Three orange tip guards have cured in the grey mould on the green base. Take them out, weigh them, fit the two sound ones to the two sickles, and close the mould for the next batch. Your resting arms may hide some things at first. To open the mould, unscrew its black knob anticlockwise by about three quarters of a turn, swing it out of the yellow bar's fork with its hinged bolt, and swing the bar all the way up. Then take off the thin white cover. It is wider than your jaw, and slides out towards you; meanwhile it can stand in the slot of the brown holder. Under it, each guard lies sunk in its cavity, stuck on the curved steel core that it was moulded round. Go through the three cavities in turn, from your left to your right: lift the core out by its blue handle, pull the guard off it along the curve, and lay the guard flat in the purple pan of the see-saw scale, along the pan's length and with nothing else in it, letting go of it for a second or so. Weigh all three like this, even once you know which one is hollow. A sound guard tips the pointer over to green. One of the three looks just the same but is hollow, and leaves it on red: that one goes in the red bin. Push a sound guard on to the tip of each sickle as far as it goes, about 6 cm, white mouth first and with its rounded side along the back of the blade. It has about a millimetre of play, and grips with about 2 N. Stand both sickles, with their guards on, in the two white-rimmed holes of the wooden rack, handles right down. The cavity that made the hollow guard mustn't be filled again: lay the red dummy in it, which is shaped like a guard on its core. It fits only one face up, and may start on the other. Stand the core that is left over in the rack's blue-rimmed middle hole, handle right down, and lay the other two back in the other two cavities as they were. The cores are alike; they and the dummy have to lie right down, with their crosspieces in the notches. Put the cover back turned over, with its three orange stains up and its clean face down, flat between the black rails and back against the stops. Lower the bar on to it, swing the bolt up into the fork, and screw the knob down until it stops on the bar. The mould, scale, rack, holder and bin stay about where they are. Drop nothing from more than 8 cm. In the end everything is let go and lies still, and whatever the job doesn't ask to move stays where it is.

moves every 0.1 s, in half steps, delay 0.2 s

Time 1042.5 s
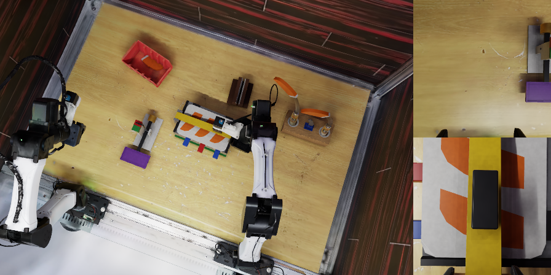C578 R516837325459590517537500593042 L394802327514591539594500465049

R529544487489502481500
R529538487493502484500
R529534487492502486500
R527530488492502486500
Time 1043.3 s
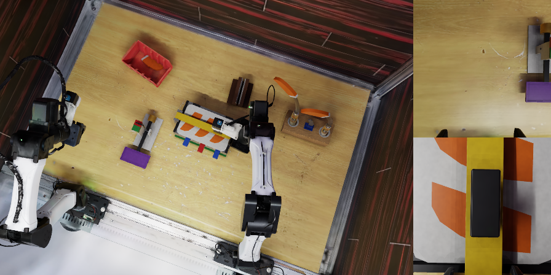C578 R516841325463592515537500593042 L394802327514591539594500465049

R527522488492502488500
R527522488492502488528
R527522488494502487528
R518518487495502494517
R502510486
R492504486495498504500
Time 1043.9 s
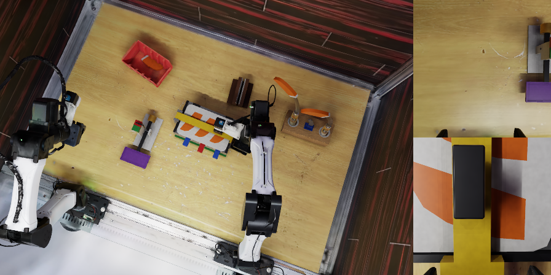C578 R520843325470594515539497592069 L394802327514591539594500465049

R490498492496498506500
R499498489498506525500
R509500485499512542500
R519500483502518556500
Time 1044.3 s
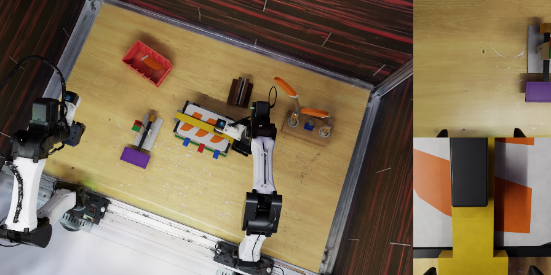C578 R521844324471595514539498592069 L394802327514591539594500465049

R517494490507520563500
R507486497511518568500
R503484501512518569500
R503484501513518571500
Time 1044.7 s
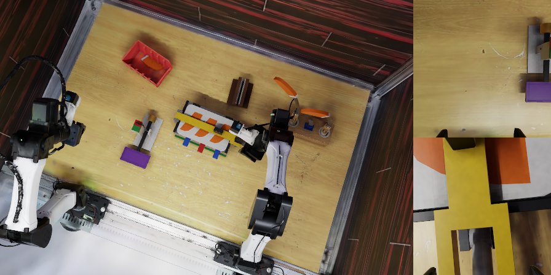C578 R527847320452586517549510587069 L394802327514591539594500465049

R505486498513518571500
R506484495513518571500
R507480497514520573500
R498478501511514554500
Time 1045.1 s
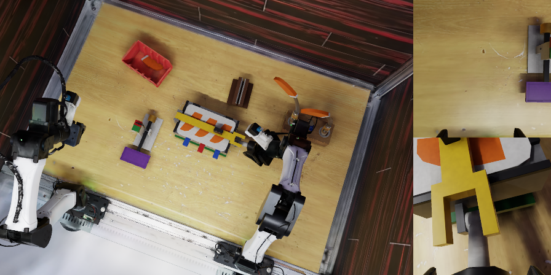C578 R532848318431567526553524581069 L394802327514591539594500465049

R490474502508506536500
R485472505507502521500
R485474505505500515500
R486480504503500512500
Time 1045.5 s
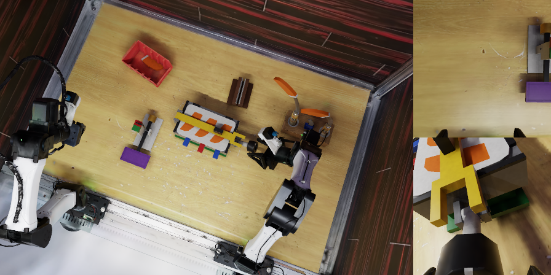C578 R534848318420550534554532578069 L394802327514591539594500465049

R488482503502500510500
R490486502502500508500
R493490503
R495494502
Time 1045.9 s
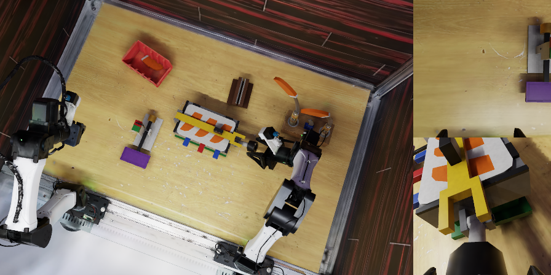C578 R533846318418546535552534578069 L394802327514591539594500465049

R496496502
hold
hold
hold
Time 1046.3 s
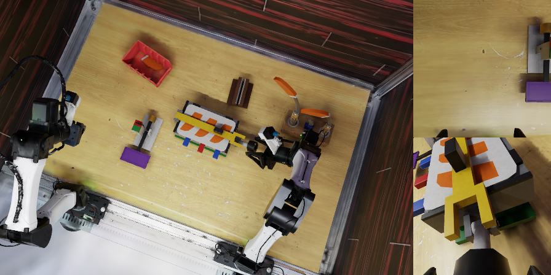C578 R532845318417544535552535578069 L394802327514591539594500465049

hold
hold
hold
R503500501501500497461
R503502501501500497461
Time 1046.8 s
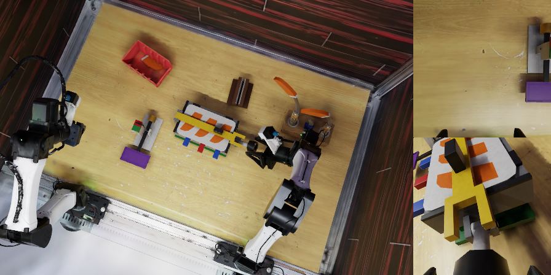C578 R532845318417544535552534578069 L394802327514591539594500465049

R503500501501500497478
R503502501501500497492
R503502501501500497492
R503502501501500497492
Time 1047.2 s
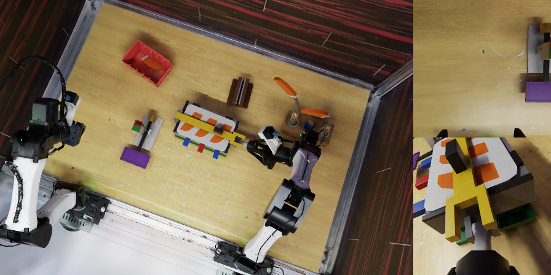C578 R532845318417544535551535578038 L394802327514591539594500465049

R497494503493500479490
R494486505484500461490
R488480508479500444490
R484476509475500436490
R484478509475502435490
R484484509473506435490
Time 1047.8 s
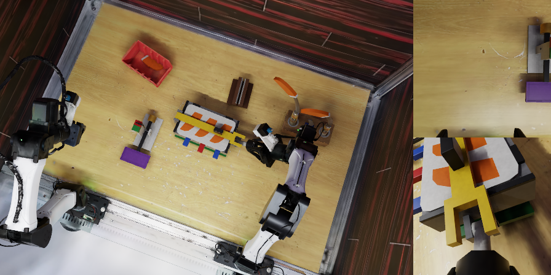C578 R531843319426559531556530577038 L394802327514591539594500465049

R483486510473506435490
R483488510473508435490
R480490509474508437490
R483494510474508437490
